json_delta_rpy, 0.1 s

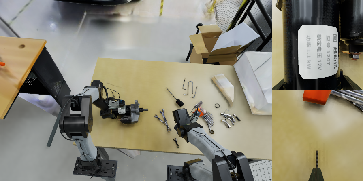R 233 -234 44, 41 -34 -85, -60 -80 3, 3. L 304 180 30, 5 -47 -88, -100 -9 0, 73. Camera -109 30 918, 54 3 -84, 8 -100 1

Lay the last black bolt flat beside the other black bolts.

{"right": {"grip": 0.00}, "left": {"grip": 0.35}}
